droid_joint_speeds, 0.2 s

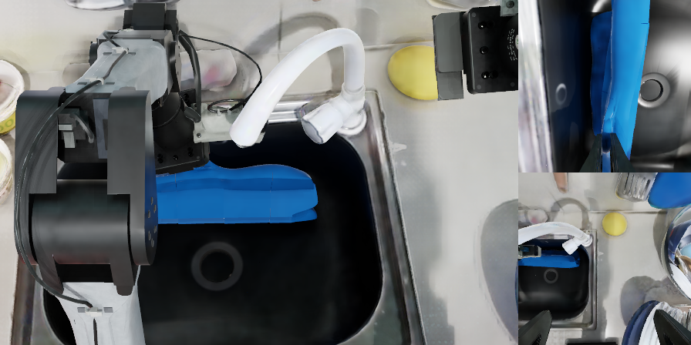R joints -13 78 102 -86 -5 -11, 273 -204 460, 48 -2 -88, -1 -100 1, 92. L joints -6 116 76 -48 13 84, 367 80 148, 2 -24 -97, -100 -1 -2, 9. Camera -74 39 971, 45 -4 -89, -10 -100 0

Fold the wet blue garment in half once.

[0.00, 0.00, 0.00, 0.00, 0.00, 0.00, 0.00, 0.01, 0.11, -0.05, 0.23, -0.01, -0.03, 1.00]
